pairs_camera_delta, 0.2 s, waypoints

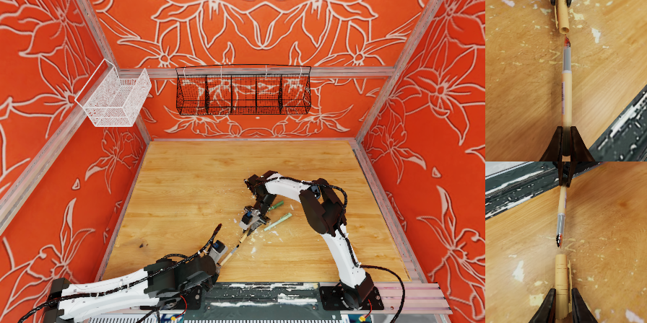R 18 277 874, -49 87 8, -79 -48 39, 16. L -88 373 784, 48 20 85, 74 43 -52, 9. Camera 877, -1 -64 -77

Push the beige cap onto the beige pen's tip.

R: position x=+0 y=+0 z=+0 rotation rx=-0.1 ry=+0.1 rz=+0.0 grip=-16 | L: position x=+3 y=-2 z=-2 rotation rx=+0.3 ry=+0.6 rz=-0.5 grip=-9
